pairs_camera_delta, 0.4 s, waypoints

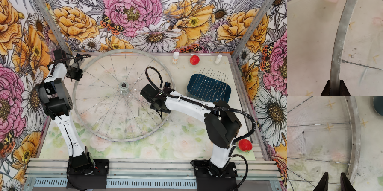R 102 53 938, 17 9 98, 95 26 -19, 20. L -390 -126 1076, 14 4 99, 93 33 -15, 13. Camera 928, -1 -51 -86

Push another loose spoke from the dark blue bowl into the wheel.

R: position x=+63 y=-12 z=-19 rotation rx=+4.4 ry=+6.0 rz=+7.6 grip=+1 | L: position x=-8 y=+20 z=-4 rotation rx=-2.7 ry=-2.1 rz=-4.5 grip=-5
